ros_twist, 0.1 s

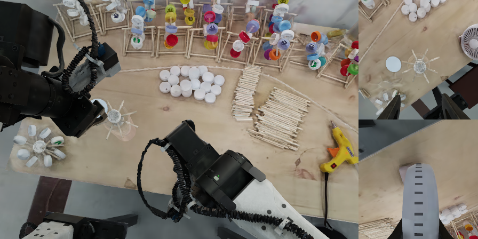R 197 -24 101, 25 10 -96, 36 91 19, 31. L 255 193 240, 26 -20 -94, -61 -79 0, 53. Camera 105 4 700, 31 4 -95, 14 -99 0

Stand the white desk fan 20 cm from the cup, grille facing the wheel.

right_twist: {linear: {x: 0.009, y: 0.012, z: 0.028}, angular: {x: 0.04, y: -0.03, z: 0.01}}
right_gripper: {position: 0.024}
left_twist: {linear: {x: 0.000, y: 0.000, z: 0.000}, angular: {x: 0.00, y: 0.00, z: 0.00}}
left_gripper: {position: 0.054}
